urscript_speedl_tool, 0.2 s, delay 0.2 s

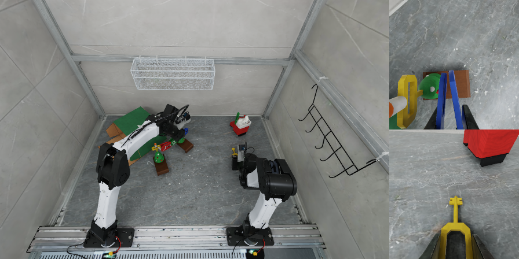R 263 856 524, -8 49 87, 100 1 9, 35. L -56 735 585, 40 83 38, 69 -1 -72, 25. Camera 876, 2 76 65, 100 -2 0

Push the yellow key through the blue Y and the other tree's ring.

speedl(in_tool([0.059, -0.118, -0.019, 0.36, 0.02, -0.18]), a=5) # right
rq_move(255) # right
speedl(in_tool([-0.001, -0.016, 0.001, 0.00, 0.00, 0.00]), a=5) # left
rq_move(222) # left
